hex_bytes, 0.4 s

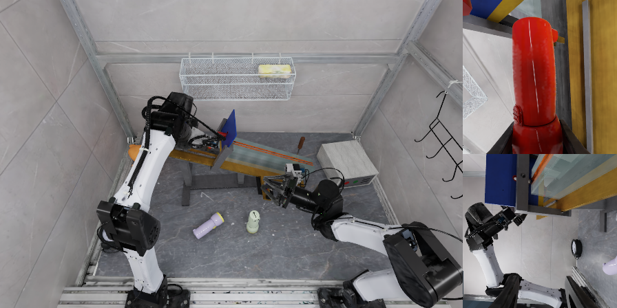R 109 652 411, -91 -4 40, -4 100 2, 49. L -152 593 570, -2 79 61, -31 58 -75, 44. Camera 896, 0 77 63, 100 0 0

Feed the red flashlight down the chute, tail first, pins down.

80080080080080080076D81381F8547D680B803FFF
